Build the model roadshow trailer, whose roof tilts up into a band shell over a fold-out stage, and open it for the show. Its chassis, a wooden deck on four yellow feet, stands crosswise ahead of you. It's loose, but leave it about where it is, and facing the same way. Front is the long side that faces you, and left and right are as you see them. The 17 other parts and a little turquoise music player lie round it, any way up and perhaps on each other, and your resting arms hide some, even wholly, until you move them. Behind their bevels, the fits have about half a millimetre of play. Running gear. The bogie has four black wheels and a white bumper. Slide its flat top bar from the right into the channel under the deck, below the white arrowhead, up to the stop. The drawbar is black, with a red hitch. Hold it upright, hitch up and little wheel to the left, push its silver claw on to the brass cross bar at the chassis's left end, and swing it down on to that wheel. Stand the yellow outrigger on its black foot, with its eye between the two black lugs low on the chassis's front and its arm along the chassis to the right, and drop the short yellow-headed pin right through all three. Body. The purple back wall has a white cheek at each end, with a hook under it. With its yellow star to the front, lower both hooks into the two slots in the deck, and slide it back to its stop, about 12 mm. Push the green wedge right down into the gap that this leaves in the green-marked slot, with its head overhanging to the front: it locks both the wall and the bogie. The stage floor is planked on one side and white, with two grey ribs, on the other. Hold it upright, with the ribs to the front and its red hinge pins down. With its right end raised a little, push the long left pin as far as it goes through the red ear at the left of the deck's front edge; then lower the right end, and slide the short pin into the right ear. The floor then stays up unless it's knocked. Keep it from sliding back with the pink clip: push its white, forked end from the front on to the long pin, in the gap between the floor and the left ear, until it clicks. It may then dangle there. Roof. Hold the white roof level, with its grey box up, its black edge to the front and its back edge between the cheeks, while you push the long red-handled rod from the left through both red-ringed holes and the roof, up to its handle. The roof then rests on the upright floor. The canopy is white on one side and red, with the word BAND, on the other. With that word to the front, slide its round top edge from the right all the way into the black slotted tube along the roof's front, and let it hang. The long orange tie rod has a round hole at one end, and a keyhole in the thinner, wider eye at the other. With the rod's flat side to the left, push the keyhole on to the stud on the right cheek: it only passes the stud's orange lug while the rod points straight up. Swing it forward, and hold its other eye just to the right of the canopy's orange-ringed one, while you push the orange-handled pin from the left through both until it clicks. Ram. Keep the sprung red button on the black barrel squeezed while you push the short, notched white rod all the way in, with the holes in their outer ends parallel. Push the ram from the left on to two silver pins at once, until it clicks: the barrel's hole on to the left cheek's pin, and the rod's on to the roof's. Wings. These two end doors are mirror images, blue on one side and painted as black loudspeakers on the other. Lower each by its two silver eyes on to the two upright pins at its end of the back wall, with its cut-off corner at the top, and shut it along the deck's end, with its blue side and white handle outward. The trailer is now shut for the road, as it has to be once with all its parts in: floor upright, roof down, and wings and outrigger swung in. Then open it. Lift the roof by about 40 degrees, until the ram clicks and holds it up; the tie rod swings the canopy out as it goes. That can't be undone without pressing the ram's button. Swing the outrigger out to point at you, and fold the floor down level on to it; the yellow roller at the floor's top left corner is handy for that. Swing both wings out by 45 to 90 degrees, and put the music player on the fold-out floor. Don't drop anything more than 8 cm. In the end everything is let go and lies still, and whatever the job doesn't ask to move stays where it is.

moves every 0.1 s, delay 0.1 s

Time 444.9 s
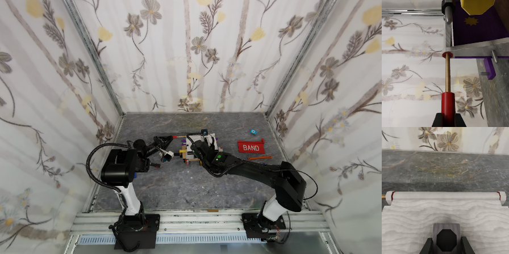C551 R515679367492550586600499509027 L474684379581499559500600501014

L513501499498502500490
L512501499498503500490
L514501499498503500490
L514501499498503500490
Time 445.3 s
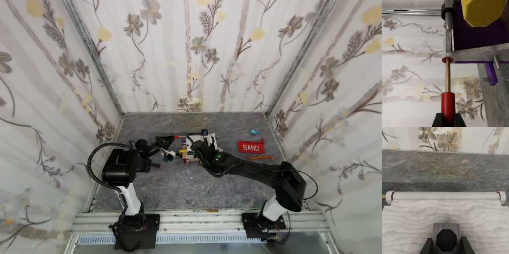C551 R515679367492550586600499509027 L476684379580499560500600501014

L514501499498503500490
L516501499498503500490
L515501500498503500490
L515500500499503500490
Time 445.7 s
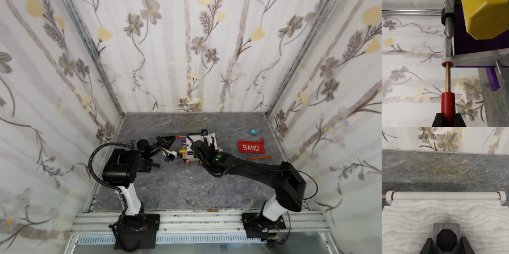C551 R515679367492550586600499509027 L478684379580499560500600501014

L516501499499503500490
L513501500499503500490
L512501500499503500490
L513500500499503500490
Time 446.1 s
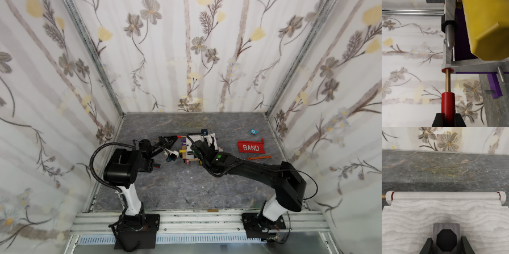C551 R515679367492550586600499509027 L481684379580499560500600501014

L514501499499504500490
L513500500499503500490
L512500500499504500490
L512500500499504500490
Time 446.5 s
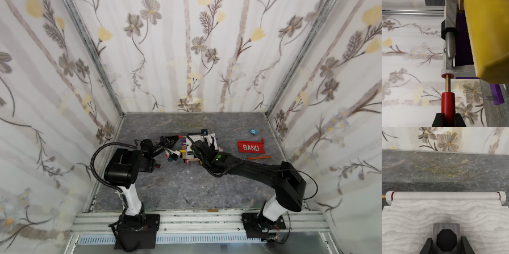C551 R515679367492550586600499509027 L483684379580500560500600500014

L512500500499504500490
L511500500500503500490
L511500500500503500490
L510500500500503500490
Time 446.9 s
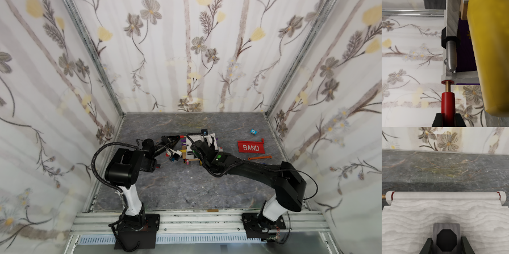C551 R515679367492550586600499509027 L484684380580500560500600500014

L510500500500504500490
L509500500500504500490
L509500499500504500490
L507500499500503500490
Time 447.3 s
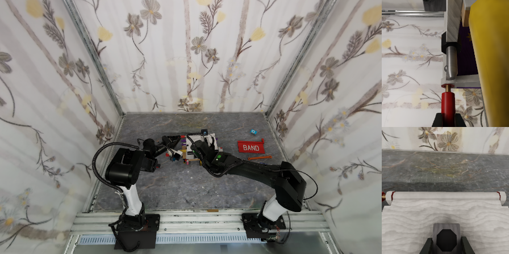C551 R515679367492550586600499509027 L486684380580500560500600500014

L507500499500503500490
L506500499500504500490
L506501499500504500490
L506500499500504500490
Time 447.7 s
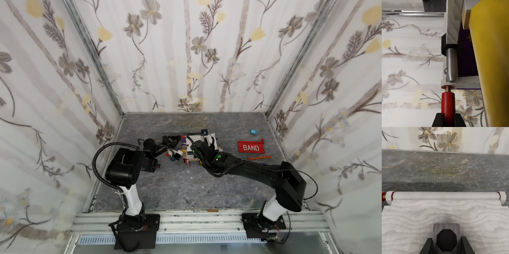C551 R515679367492551586600499509027 L486684380580500560500600500014

L506500499500504500490
L506500499500504500490
L506500499500504500490
L506500499500504500490
L505500499500503500490
L504500499
L504500499
L504500499497502500490
L504500498494502500490
L504500498488501499490
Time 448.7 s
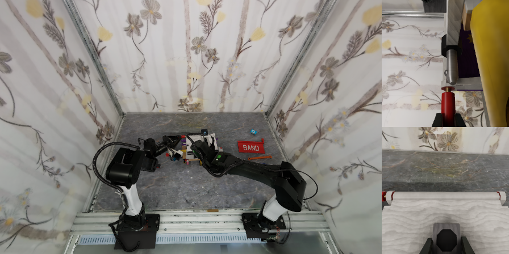C551 R515679367492550586600499509027 L486684380580500560500600499014

L503500497483499499490
L504500497483499499490
L504500498485499499490
L503500498488500499490
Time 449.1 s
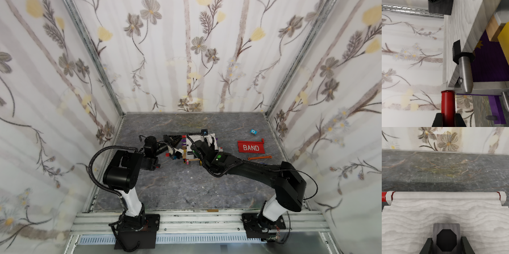C551 R515679367492550586600499509027 L487684380580508559501599485014

L503500498490500499490
L503500498492500500490
L504500498493500500490
L500500500500500500490
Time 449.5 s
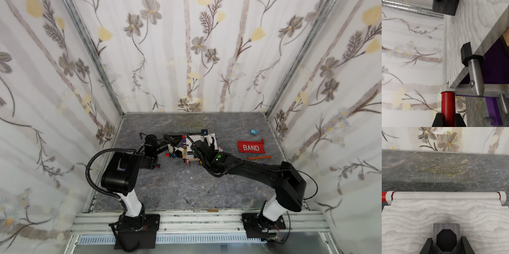C551 R515679367492550586600499509027 L487684380580511559502598479014

L500500500500500500490
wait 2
L499500500
L497500500
L497500500
L497500500
L497500500
L497500500
L497500500
L498500500
hold
L499500499500500500529
L499500499500500500529
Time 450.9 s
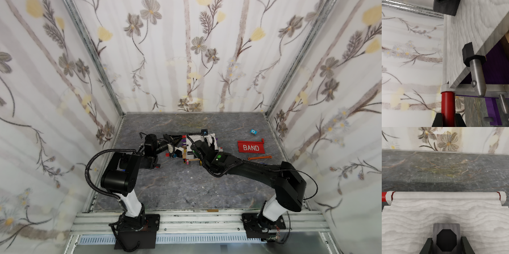C551 R515679367492550586600499509027 L488684380580511558502598479020

L499500500500500500522
L497500502
L497500503
L496500503500497500500
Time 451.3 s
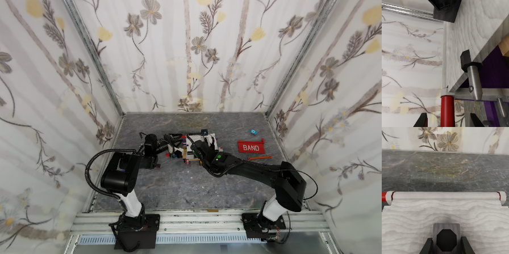C551 R515679367492550586600499509027 L488683379582511556502598478041

L494500502501496500500
L492499501501496500500
L486499497501496500500
L482499494501496501500
L481497492501497501500
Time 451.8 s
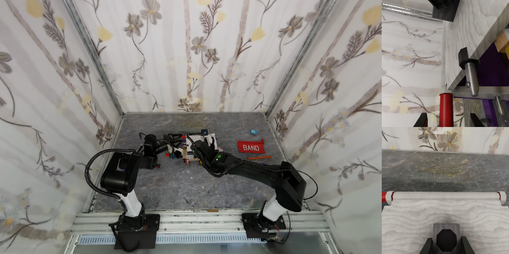C551 R515679367492550586600499509027 L486685378581512557502597477041

L486491492503497500500
L489491493503498500500
L490493493502498501500
L488493493502497501500
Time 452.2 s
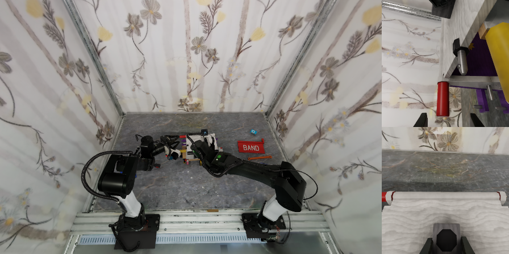C551 R515679367492550586600499509027 L483684376582512557502597477041

L487493493503497501500
L488495493502497501500
L491497495502497501500
L493497497502498501500
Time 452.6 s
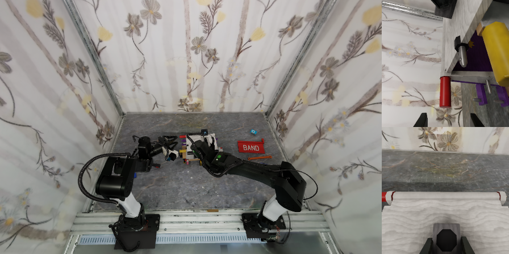C551 R515679367492550586600499509027 L481683375581511557502597478041

L495496498502498501500
L495496499502497501500
L495496499502497501500
L495496499502497501500
